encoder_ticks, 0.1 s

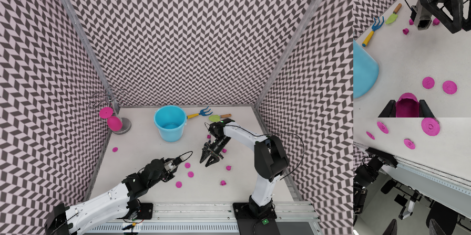R joints 26 108 80 -84 -52 24, 195 -63 153, -56 60 -57, -33 -79 -51, 36. L joints -54 44 23 -7 -9 18, 194 85 168, 63 -62 -47, -77 -55 -32, 26. Camera -102 65 887, 64 2 -77, 0 -100 -2
2343,3277,2964,1091,1462,2319,36,1437,2543,2305,1971,1944,2250,26

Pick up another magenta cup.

2295,3233,2900,1079,1582,2215,37,1478,2637,2359,1929,2013,2236,19
